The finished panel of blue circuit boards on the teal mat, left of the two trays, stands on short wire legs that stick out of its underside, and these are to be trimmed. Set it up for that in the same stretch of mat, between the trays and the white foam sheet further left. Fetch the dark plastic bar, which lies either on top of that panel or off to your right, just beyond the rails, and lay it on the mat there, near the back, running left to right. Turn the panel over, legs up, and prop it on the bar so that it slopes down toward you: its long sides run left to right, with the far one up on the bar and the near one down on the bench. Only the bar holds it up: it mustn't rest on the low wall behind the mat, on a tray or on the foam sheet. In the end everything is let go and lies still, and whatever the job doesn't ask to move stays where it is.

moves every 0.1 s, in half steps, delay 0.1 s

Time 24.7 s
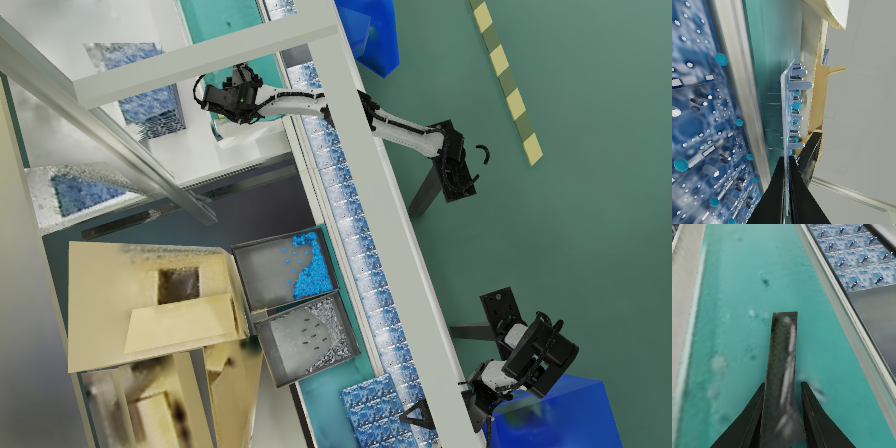C581 R442926422492567573599501510035 L538916203410536476466407491005

R521424488503498495500 L503506507502508499500
R521416488503498495500 L502506506
R521408488 L503508503
R520404487504496499500 L501506502
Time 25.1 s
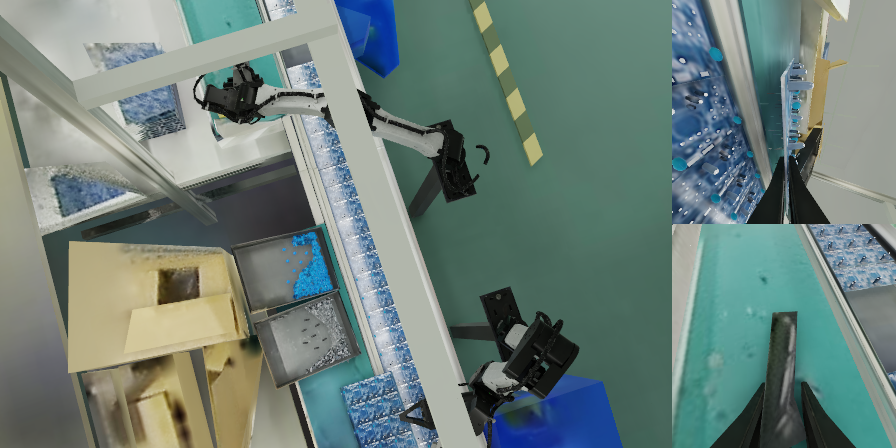C581 R443926421493568573599499511035 L538916204409535480466406492004

R518398488506496501500 L501506502
R514394489508496504500 L501506502
R510390490509498505500 L501506502
R505386491512498508500 L501506502
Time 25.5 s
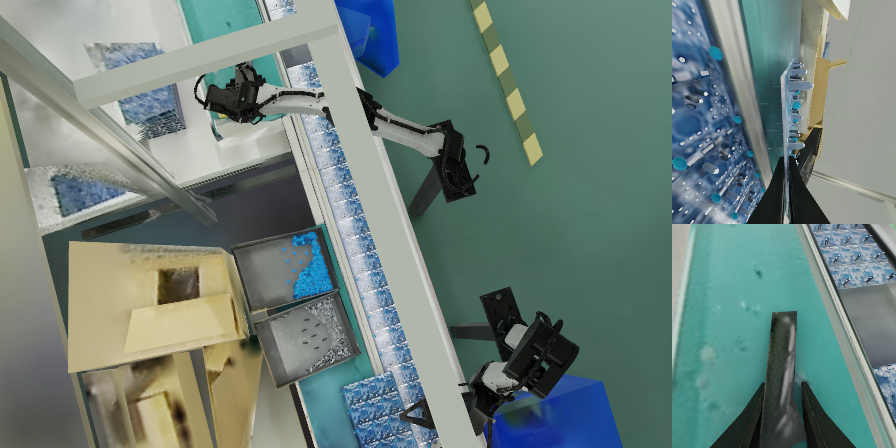C581 R446925420495571570599495512035 L538916204409535480466406492004

R501386492513498510500 L501506502
R499386493514498512500 L501506502
R498388494513498513500 L501506502
R496388495514498514500 L501506502
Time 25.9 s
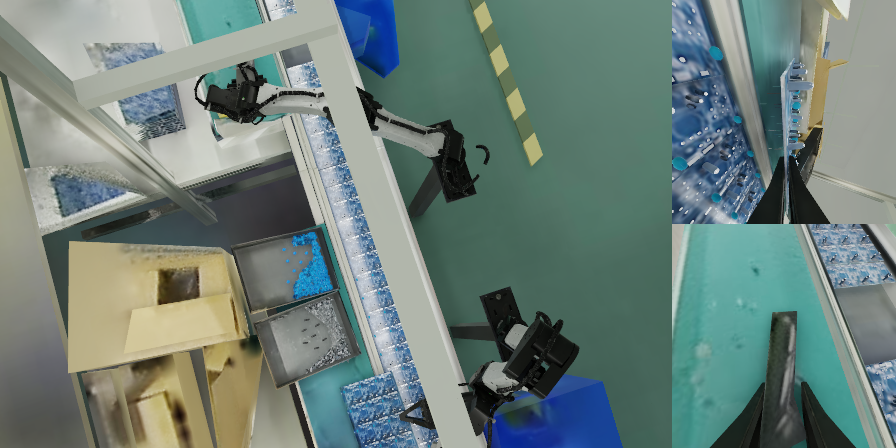C581 R447925419496572570599493513035 L538916204409535480466406492004

R496390495514498514500 L501506502
R496392495516498513500 L501506502
R495392497516498513500 L501506502
R493392498514498514500 L501506502
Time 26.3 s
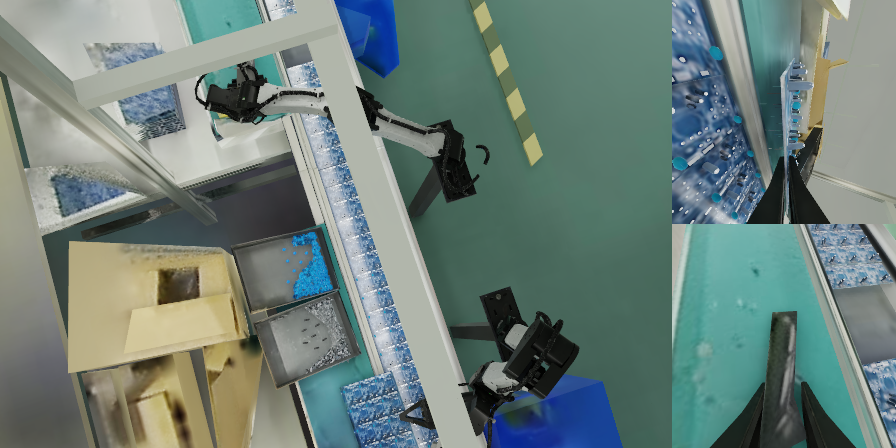C581 R447925419496572569599493513035 L538916204409535480466406492004

R493392498514498514500 L501506502
R493392498514498514500 L501506502
R493392498514498514500 L501506502
R493392498514500514500 L501506502
R494398499516500513500 L501506502
R497408500514500512500 L501506502
R497410503514500512500 L501506502
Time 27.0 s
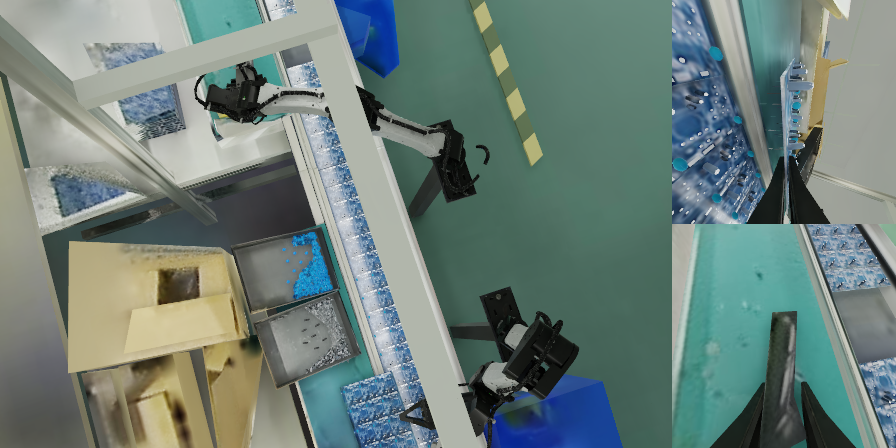C581 R446922419495572569599494514035 L538916204408535481466406492004

R497410503514500512500 L501504502
R497410503514502512500 L501504502
R497410503514502512500 L501504502
R497410503514502512500 L501504502
R495408504514500514500 L501504502
R494408505514500514500 L501504502
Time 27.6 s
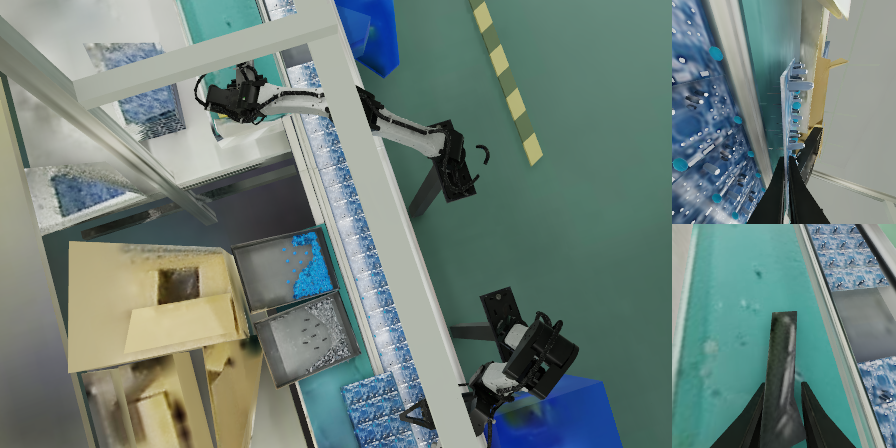C581 R447923418495572569599493514035 L538916204408535481466406492004

R493408503514502514500 L501504502
R491410505514502514500 L501504502
R491410505514502514500 L501504502
R500500500500500500500 L500500500500500500500
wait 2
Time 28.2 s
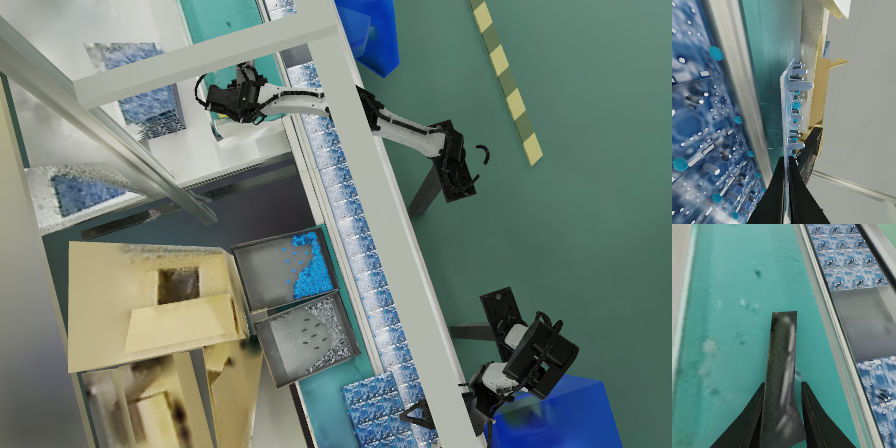C581 R447923418495573568599493514035 L538916204408535481466406492004

R501492504
R501490504
R502490506
R502482506506502501500 L500500500500500500540
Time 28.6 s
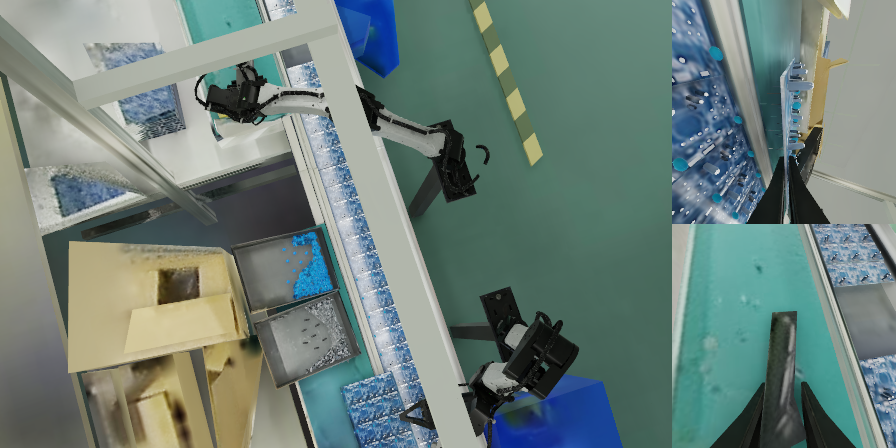C581 R447923418495574567599493515035 L538916204408535481466406492005

R504474505507502502500 L500500500500500500540
R505458503508500504500 L496482485494494505533
R507442502508500504500 L488454463483490514511
R506422501509500508500 L505456465484488513506
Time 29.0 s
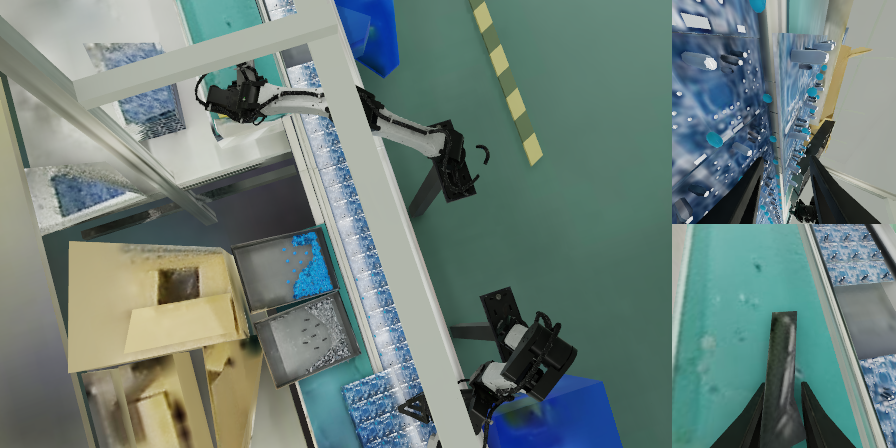C581 R448924417496574567599492515035 L540921209410541489460409488050

R501398502510500512500 L519458467486486511500
R504382499511500514500 L536458471486484511500
R506368498513500516500 L546458471486484508500
R518360481513498516500 L536434466485484510500
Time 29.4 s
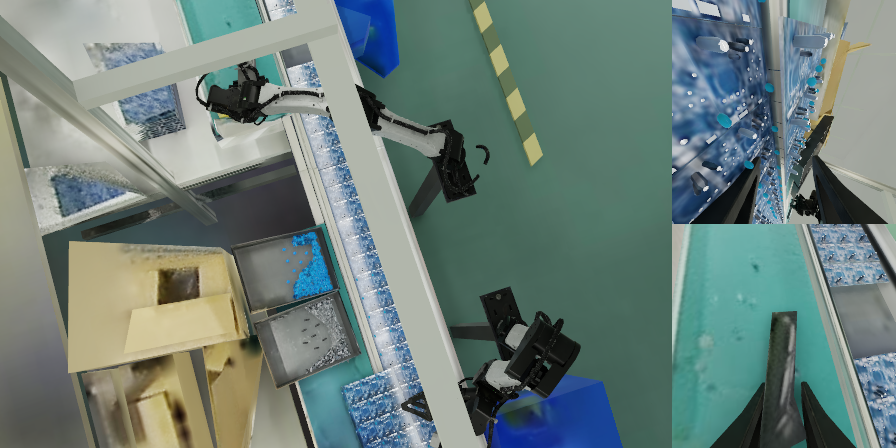C581 R448922417496574567599492515035 L543921211409540491461409487053

R532362464513496516500 L523410461482484509500
R546380442510494512500 L509392460479486509500
R549394433511492514500 L502388455478486510500
R542408438511494517500 L499394447479484509500
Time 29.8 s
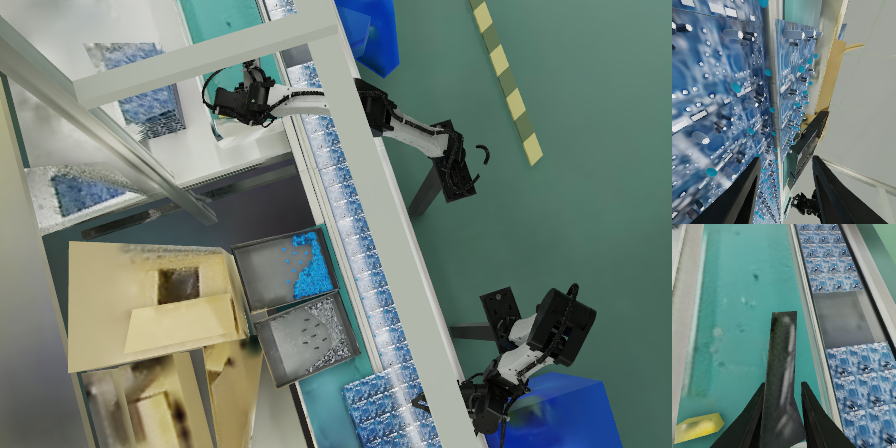C581 R454912411494574567598492519035 L548915214409541492460409486053

R541418439511496520500 L494394454475488510500
R538420441510498522500 L487392464469494509500
R536420446512498524500 L483388470465498510500
R534420444512498524500 L477398478459502513500
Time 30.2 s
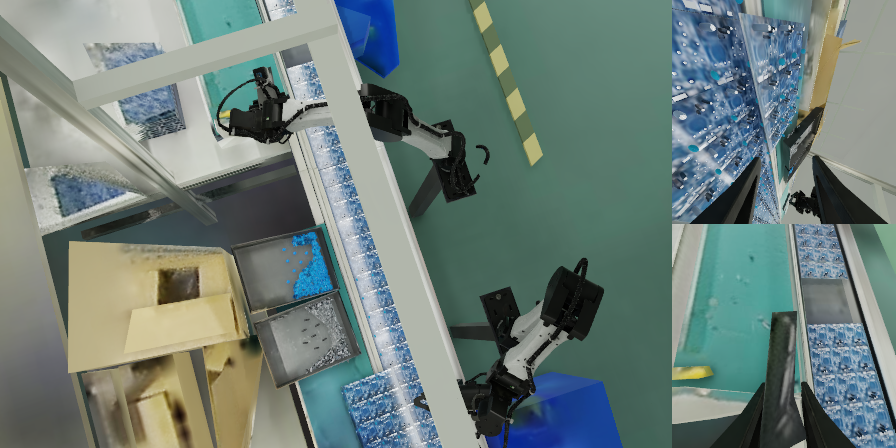C581 R463909399492575566596489524035 L548908215410543494458410486053

R535422441512498524500 L470410488456506512500
R534426444512500524500 L468418489455508511500
R536434440512500524500 L464418488452508513500
R538440439510500522500 L462414482446506515500
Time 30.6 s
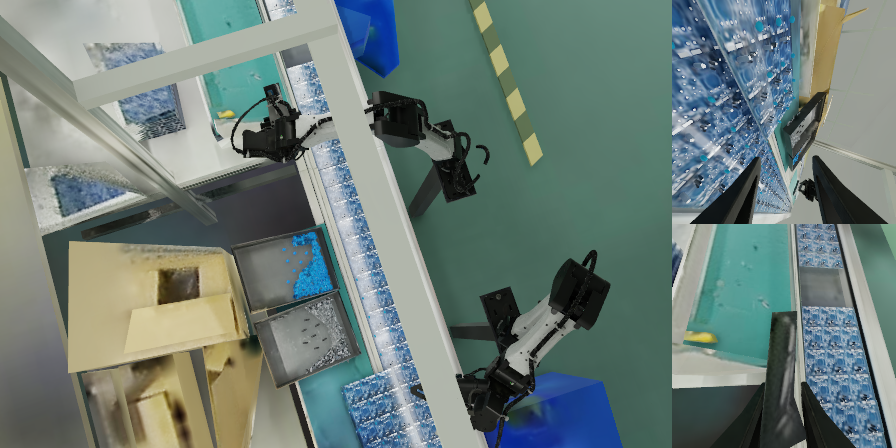C581 R469907388488575565595491528035 L546906222410544503456411496053

R539446443511500520500 L460416479445504518500
R539450440509500518500 L460416476445504518500
R544456439511500517500 L456414474445504518500
R543458442511500514500 L456412471445502521500
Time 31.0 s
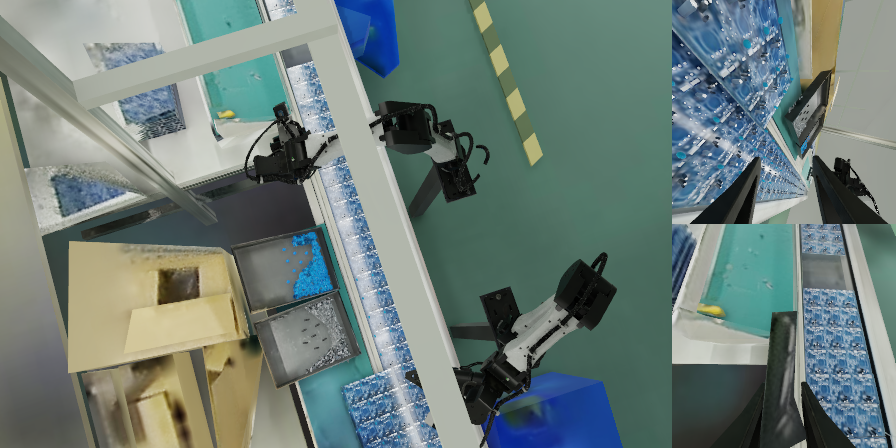C581 R474907375483574564595494532035 L543906229412546512455411510053

R543460442511500514500 L453412474445502521500
R543462442511500514500 L452414475446502523500
R543462448511502514500 L452412475448502524500
R543474448510500512500 L445410480446504525500
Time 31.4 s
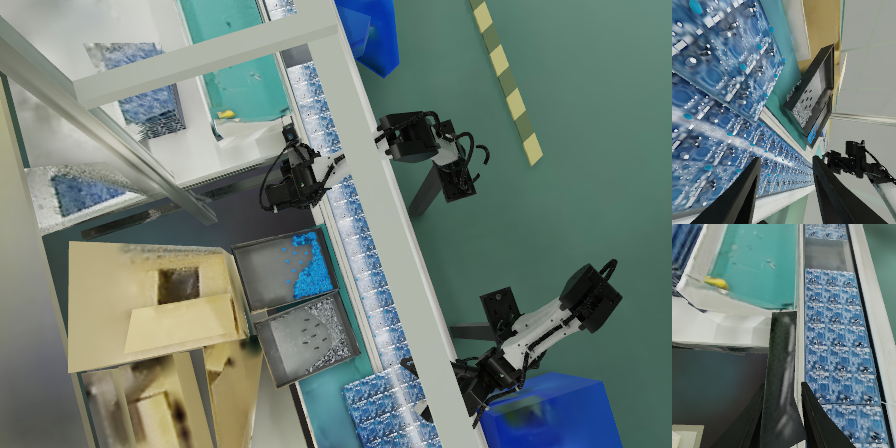C581 R479909362480574564593495535035 L541906236415549519456414526053

R541486449510502512500 L440410486443506525500
R534484472512502511500 L444412476450500527500
R524498486510504510500 L442412475450502527500
R517512499511504507500 L438416481450504527500
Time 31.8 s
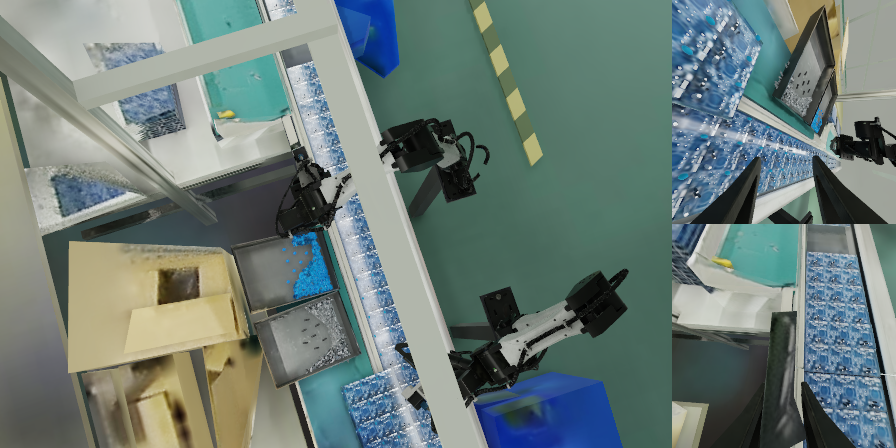C581 R484911352477574563593498537035 L538904243418552526461418542053

R514520504512504506500 L429414495447510527500
R507526502511502507500 L428414499447512527500
R500520500509500508500 L425416499449512529500
R494512502509500511500 L422416499449512529500
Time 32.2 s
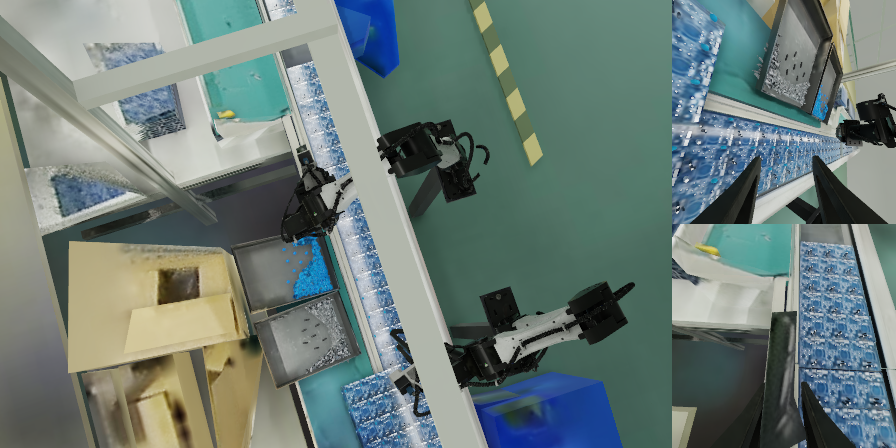C581 R487917352479573565594495535035 L534903251424556533470425559053

R493508503507500512500 L420418503450512530500
R494510505509500511500 L418418504451512532500
R494510505508498509500 L417416505453512530500
R493512503508498509500 L413416506454510532500
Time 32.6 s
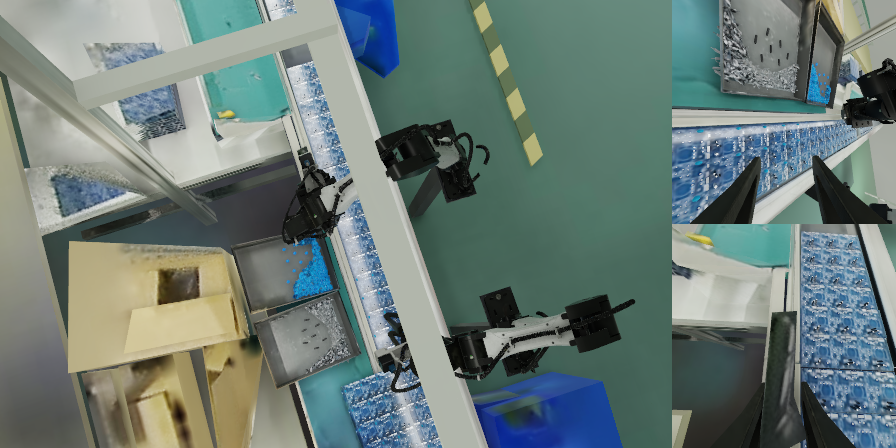C581 R487921352479573565594496534035 L530903260433563539483436575053

R493510503508498509500 L411416507455512534500
R494510505509498508500 L411418510457512532500
R494506505509498508500 L412420509459510533500
R494504505506500508500 L414420505464506534500
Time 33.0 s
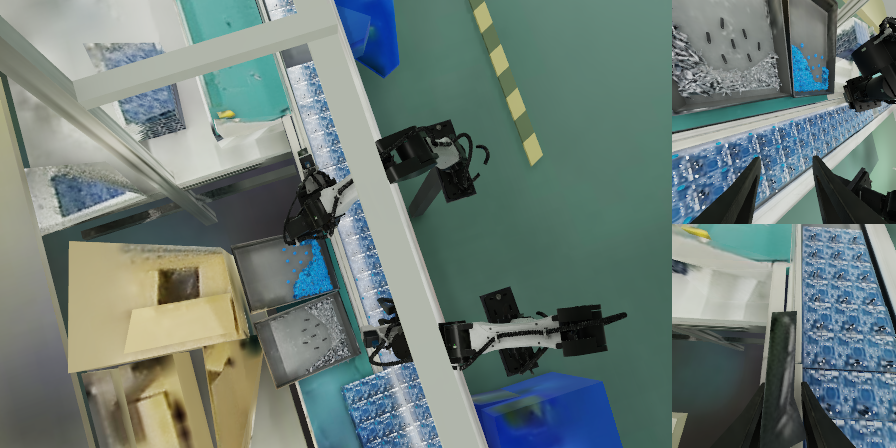C581 R487923352478572566594496535035 L525902268442570542499448585053

R493502503505500509500 L419422498469502535500
R493502503503500507500 L423424485476494534500
R494502502503500507500 L424422482479490535500
R494502502503500507500 L422422483482490535500
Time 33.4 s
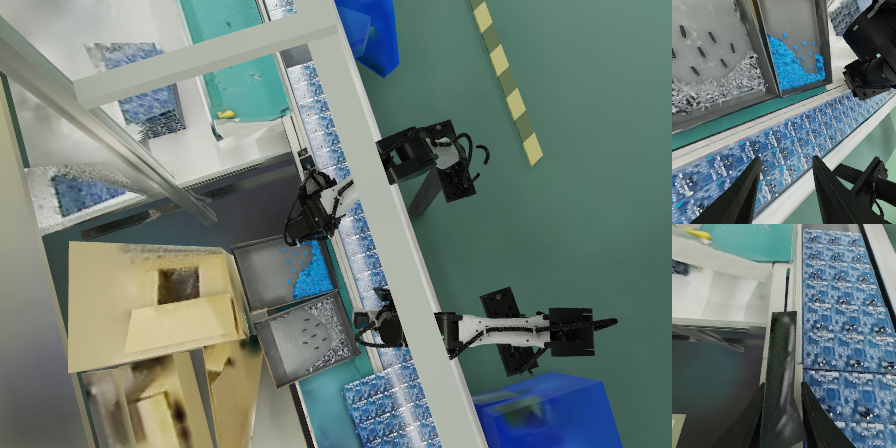C581 R487923352478571566593496535035 L523901273448574541510457590053

R494502502503500507500 L423420487483490537500
R493502503503500507500 L420420487483490537500
R493500503503500507500 L425422483486488537500
R493500503503500507500 L422422483486488537500
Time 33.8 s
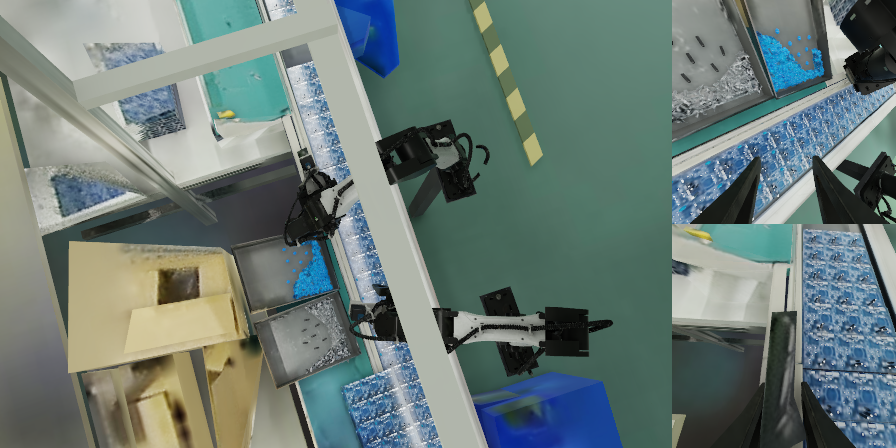C581 R487923352478571567593496535035 L522901275451577541515461591053

R494502502503500507500 L423422485489488537500
R494500502503500507500 L422420486489488537500
R493500503503500507500 L424420482490484539500
R493500503503500507500 L426422478492482538500
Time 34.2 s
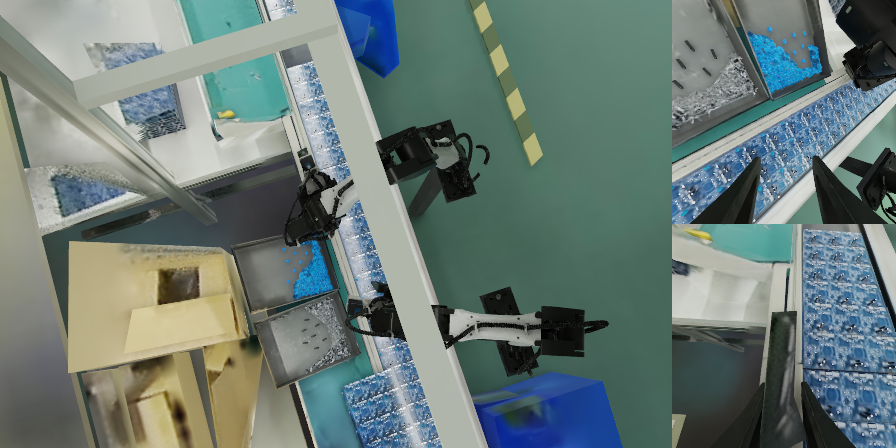C581 R487923352478571567593497535035 L521901277453578541519464591053

R493500503503500507500 L426422475493480539500
R494500502503500507500 L426422475494480538500
R494500502503500507500 L426420475494480538500
R494500502502500506500 L426420475494480538500
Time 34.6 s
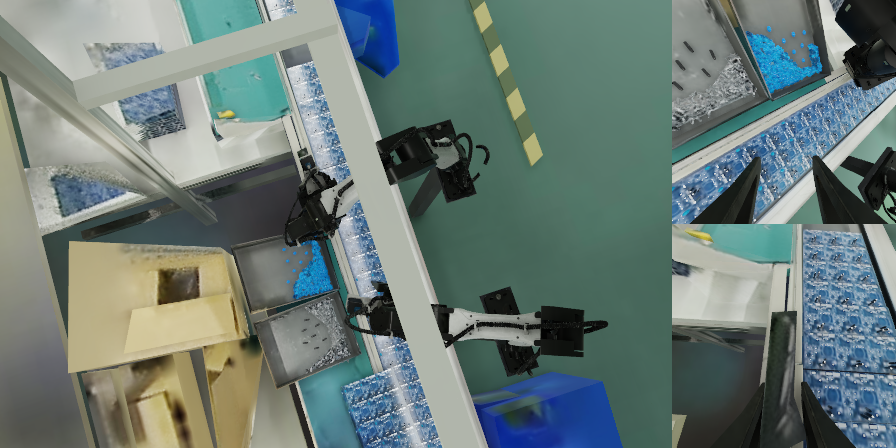C581 R487923352477571567594497535035 L521901277453579540519464592053

R495500504 L426420475494480538500
R494500502 L426420475496480539500
R496500501 L426422475496480539500
R496500501 L424422476496480539500
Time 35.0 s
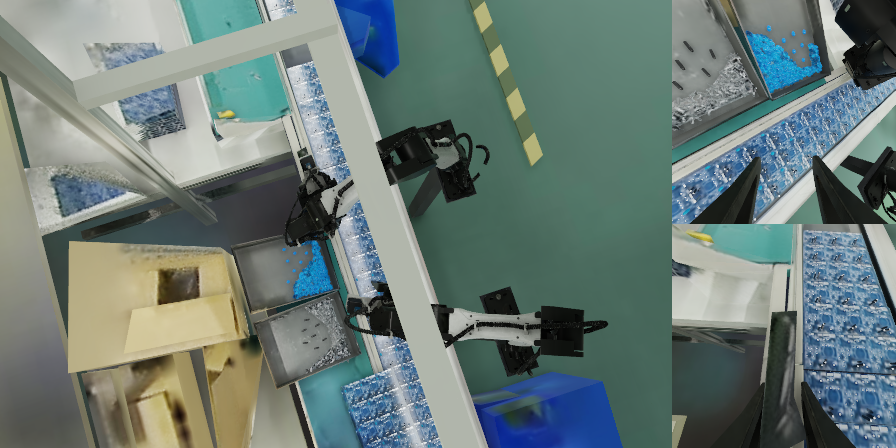C581 R487924352477571567594497535035 L521901277453579540519464592053

R496500501 L426422475496480539500
R496500501 L426422475496480539500
R497500503 L424422476496480539500
R497500503 L424422476496480539500
R497498503 L426422475496480539500
L426422475496480539500
R500500500500500500500 L500500500500500500500
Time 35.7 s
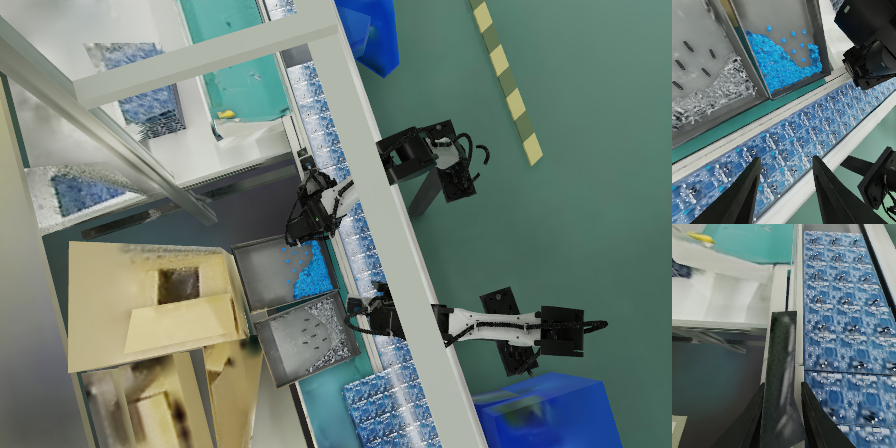C581 R486924352476570567594498535035 L521901277453579540519464592053

hold
L493494498
L468474492498492517500
L451460490497488525500
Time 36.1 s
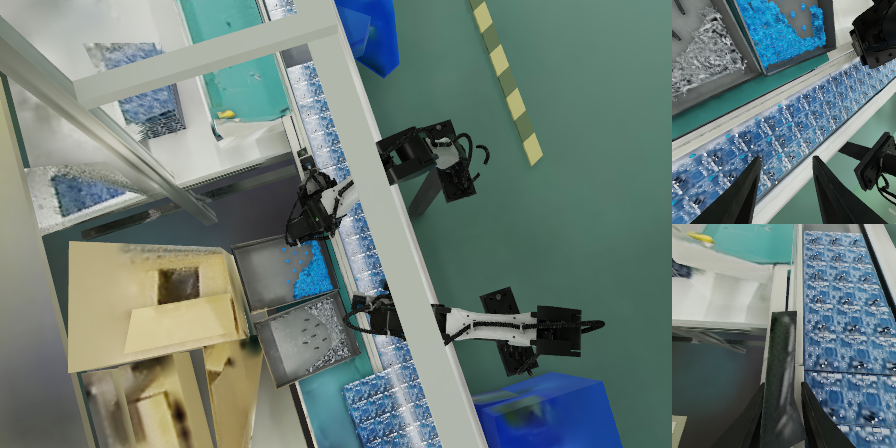C581 R486924352476570567594498535035 L527906278465583543519461590053

L446458487499486527500
L443458487497486528500
L443456487498486530500
L442456485498486530500
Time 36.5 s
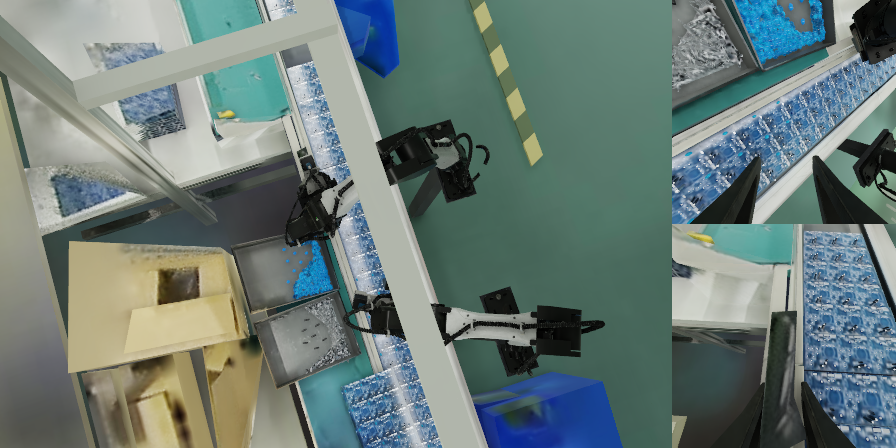C581 R486924352476570567594498535035 L528906279466583544520461590053

L442456485498486530500
R500500500500500500528 L442456485497486528514
R500500500500500500528 L442458485497484528514
R500500500500500500518 L441456484498484530508
L439456485498484530500
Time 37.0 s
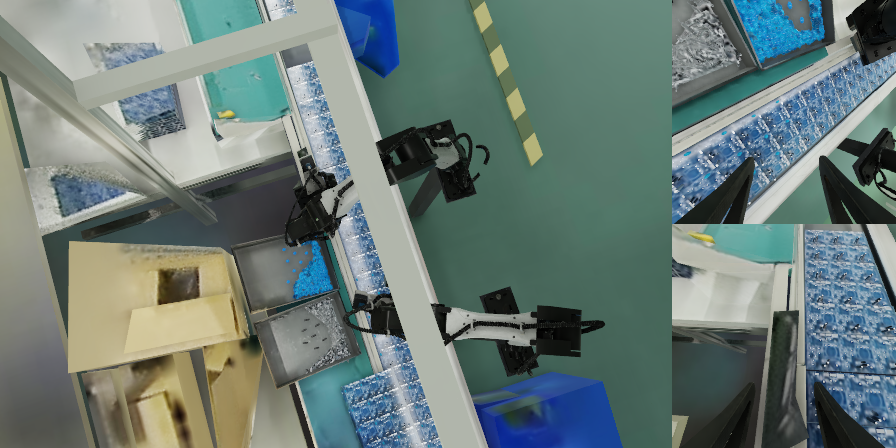C581 R486924352476570567594499535061 L529907279466583544520461590066

R503496503 L439456485498484530500
R503496503 L439456485498484530500
R505496503 L437452486495484532500
R505496503 L434446489495484535500
R504472505 L433442490493486539500
R504448505 L428436491491484540500
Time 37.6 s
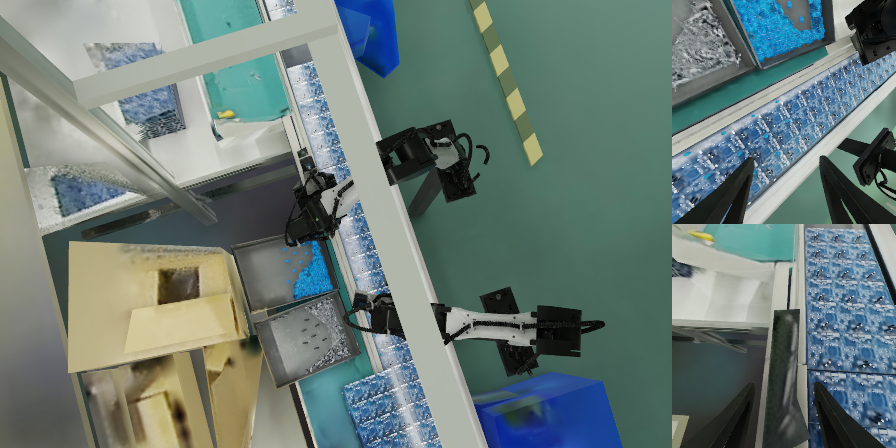C581 R486924352476570567594499535061 L529907279467584544520461590067

R502426506 L426430491491484543500
R502404506 L423424490492484545500
R495384517 L417416492492484550500
R495370529498496501500 L414408495491484553500
